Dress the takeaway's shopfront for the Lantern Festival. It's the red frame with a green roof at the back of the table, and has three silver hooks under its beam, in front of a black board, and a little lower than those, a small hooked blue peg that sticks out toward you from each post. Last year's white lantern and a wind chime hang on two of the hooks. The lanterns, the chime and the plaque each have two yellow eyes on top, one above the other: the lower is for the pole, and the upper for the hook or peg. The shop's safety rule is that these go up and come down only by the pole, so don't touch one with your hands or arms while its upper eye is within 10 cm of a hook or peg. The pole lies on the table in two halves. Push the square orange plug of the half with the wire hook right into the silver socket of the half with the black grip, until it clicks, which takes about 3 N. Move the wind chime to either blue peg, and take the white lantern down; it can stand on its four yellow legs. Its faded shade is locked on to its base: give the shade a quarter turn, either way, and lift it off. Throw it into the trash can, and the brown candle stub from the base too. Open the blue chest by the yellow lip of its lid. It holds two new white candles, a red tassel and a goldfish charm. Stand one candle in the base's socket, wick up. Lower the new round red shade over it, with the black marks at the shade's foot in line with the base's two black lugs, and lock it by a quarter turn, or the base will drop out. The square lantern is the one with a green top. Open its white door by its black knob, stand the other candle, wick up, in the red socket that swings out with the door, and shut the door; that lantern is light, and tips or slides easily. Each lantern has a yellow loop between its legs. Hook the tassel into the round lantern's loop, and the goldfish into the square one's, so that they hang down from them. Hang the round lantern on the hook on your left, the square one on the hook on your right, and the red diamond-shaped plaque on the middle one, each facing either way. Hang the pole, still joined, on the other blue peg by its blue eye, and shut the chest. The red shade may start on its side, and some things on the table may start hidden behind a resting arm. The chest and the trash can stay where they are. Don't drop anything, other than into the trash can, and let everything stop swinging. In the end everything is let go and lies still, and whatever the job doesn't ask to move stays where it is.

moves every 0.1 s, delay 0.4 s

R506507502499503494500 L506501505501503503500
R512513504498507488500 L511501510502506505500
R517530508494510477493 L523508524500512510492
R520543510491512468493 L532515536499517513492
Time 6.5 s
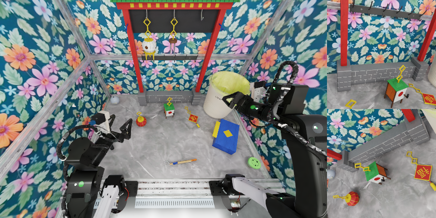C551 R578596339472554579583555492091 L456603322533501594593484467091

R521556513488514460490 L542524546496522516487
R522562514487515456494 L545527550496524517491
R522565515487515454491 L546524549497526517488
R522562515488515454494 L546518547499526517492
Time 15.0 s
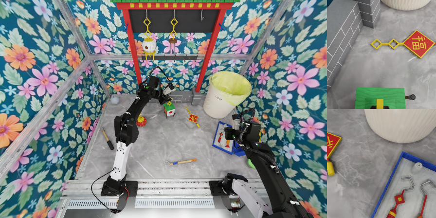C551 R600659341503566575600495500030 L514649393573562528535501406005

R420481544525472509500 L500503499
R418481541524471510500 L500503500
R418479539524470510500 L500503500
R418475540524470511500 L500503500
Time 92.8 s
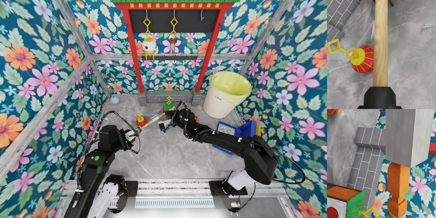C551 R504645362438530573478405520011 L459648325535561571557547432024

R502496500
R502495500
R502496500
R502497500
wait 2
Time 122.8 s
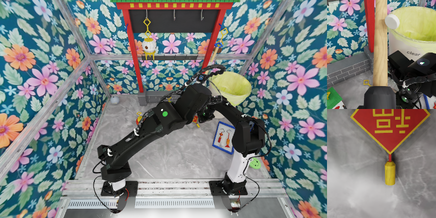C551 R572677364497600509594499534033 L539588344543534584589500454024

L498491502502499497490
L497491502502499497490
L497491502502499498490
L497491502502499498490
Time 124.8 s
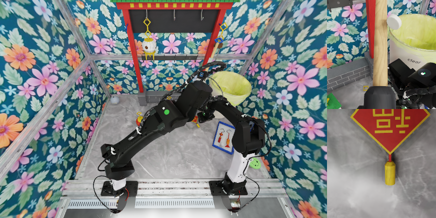C551 R572677364497600509594499534033 L540586346543530585590498456024

L501514506498499503490
L502516505497499503490
L502517502497500504490
L500517500497500504490
L499516499497500504490
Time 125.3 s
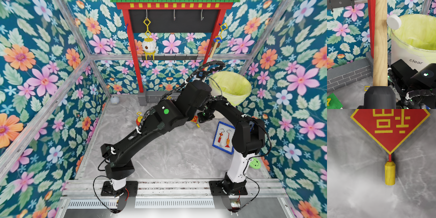C551 R572677364497600509594499534033 L539586347542531586590498457024

L498511499498500503490
L497502498
L496501498
L496501498
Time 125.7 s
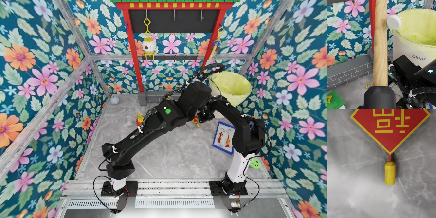C551 R572677364497600509594499534033 L539590348540534585590501457024

L496501498
L496499497
L495497497
L496497497
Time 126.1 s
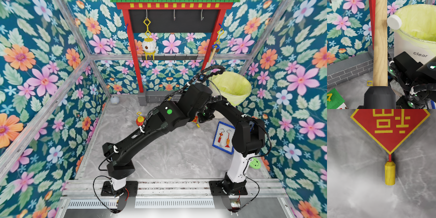C551 R572677364497600509594499534033 L540592348540535585590501457024

L496497497
L498499498
hold
L500503500
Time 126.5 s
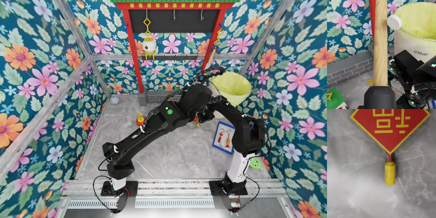C551 R572677364497600509594499534033 L540592348540535585590502457024

L501503500
L501502500
hold
hold
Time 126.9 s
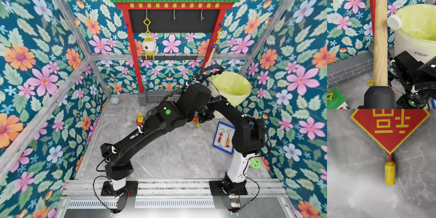C551 R572677364497600509594499534033 L539591348540535585590501457024

hold
hold
L501503496499501500490
L500505492499502501490
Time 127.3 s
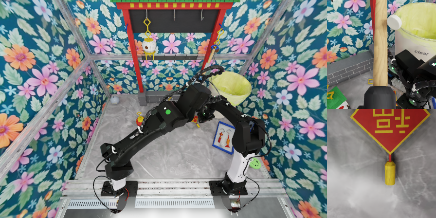C551 R572677364497600509594499534033 L538592348540535585590502457024

L498506490498502502490
L495503488
L493499487499502500490
L493499486
L495497488
L496498489
L497498490500502500490
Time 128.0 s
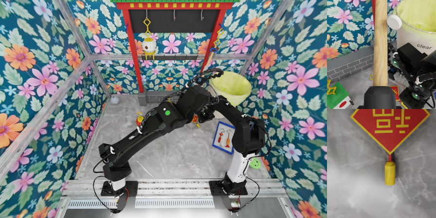C551 R572677364497600509594499534033 L537595346538538584590504457024

L498498490
L498497490
L499498492
L500498494
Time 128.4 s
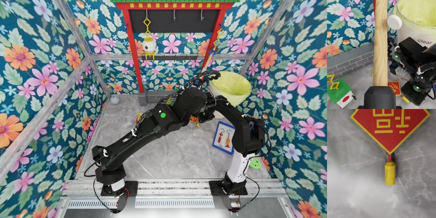C551 R572677364497600509594499534033 L534594344539539584590504456024

L500499496
L501499496
L501499496
L501498496
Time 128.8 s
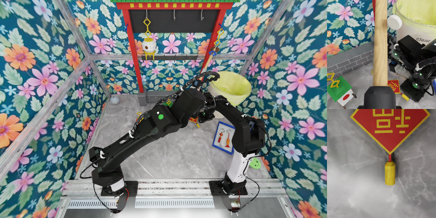C551 R572677364497600509594499534033 L533594342540539583589504455024

L501498497
L501498498
hold
hold
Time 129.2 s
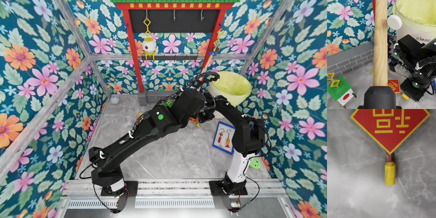C551 R572677364497600509594499534033 L533594341540539583589505455024

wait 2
R497506509505499501500 L493499492
R495511518511499502500 L487499482500498499490
R495525518514499503500 L483498473500499499490
R495532515514499504500 L484495472500500498490
R495521514513499504500 L488498481
